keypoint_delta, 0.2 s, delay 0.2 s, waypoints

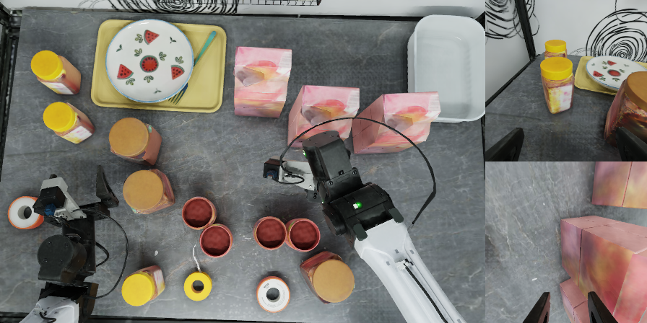R 161 748 119, 2 89 45, 6 -45 89, 39. L -318 757 86, -19 23 96, 98 -3 20, 90. Camera 865, 1 99 15, 100 -1 0

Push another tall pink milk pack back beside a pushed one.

R500518506502503492501501501
